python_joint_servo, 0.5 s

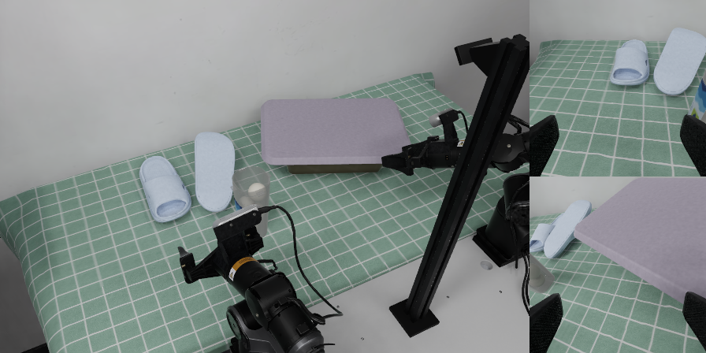R joints 50 49 -9 61 -19 -32, 209 -146 158, 76 47 -45, 35 -88 -32, 100. L joints 6 1 0 0 24 1, 173 318 154, 93 13 -36, 12 -99 -4, 100. Camera -393 477 872, 65 -32 -69, -44 -90 0
right.servo_j([0.870, 0.854, -0.151, 1.069, -0.325, -0.553])
right.gripper.move(0.100)
left.servo_j([0.101, 0.017, -0.001, -0.008, 0.421, 0.015])
left.gripper.move(0.100)

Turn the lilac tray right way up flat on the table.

right.servo_j([1.206, 1.323, -0.375, 1.458, -0.607, -0.509])
